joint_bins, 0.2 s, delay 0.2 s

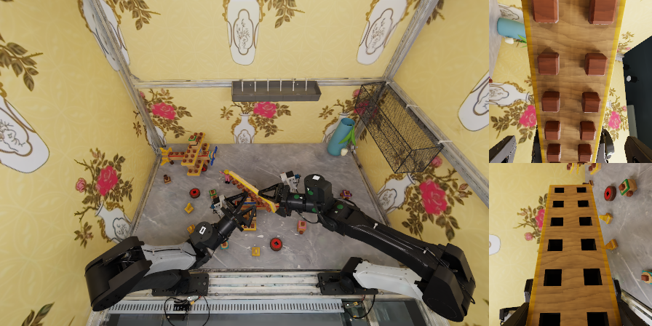R joints 42 64 44 1 -29 77, 218 -2 266, 30 91 -30, -3 -30 -95, 63. L joints -54 66 8 70 -8 -102, 214 52 250, 68 -70 20, 3 31 95, 88. Camera -141 58 882, 65 1 -76, 0 -100 -2

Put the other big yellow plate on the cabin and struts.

128 128 128 128 127 128 64 125 140 137 132 123 130 255
